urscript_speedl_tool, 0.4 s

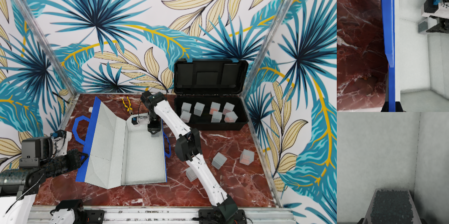R -76 821 530, -12 99 1, -8 -2 100, 50. L -315 639 286, 34 73 60, 88 -47 7, 5. Camera 884, 1 78 62, 100 -1 0

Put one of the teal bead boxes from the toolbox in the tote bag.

speedl(in_tool([-0.002, -0.004, 0.001, 0.03, -0.02, 0.02]), a=5) # right
rq_move(125) # right
speedl(in_tool([0.000, 0.000, 0.000, 0.00, 0.00, 0.00]), a=5) # left
rq_move(255) # left
